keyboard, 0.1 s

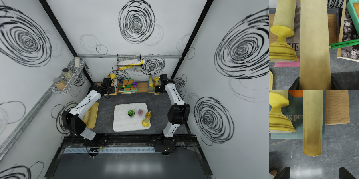R 265 680 535, 5 92 40, 100 -3 -6, 74. L -231 642 517, -3 76 65, 100 1 4, 40. Camera 885, 0 78 63, 100 0 0

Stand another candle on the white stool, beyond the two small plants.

L> x16
